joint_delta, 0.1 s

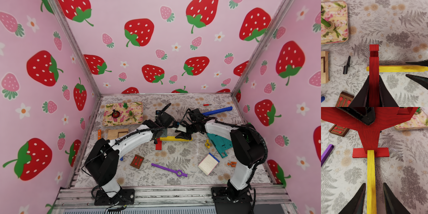R joints 25 106 63 -20 -37 -52, 329 -43 71, 8 70 -71, 100 -8 3, 39. L joints -44 97 72 -41 -20 -37, 324 74 131, 52 -3 -86, -4 -100 1, 16. Camera -107 71 893, 63 -1 -78, -2 -100 0

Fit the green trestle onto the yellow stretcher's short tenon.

R451394494353501490499 L500504496490507496484
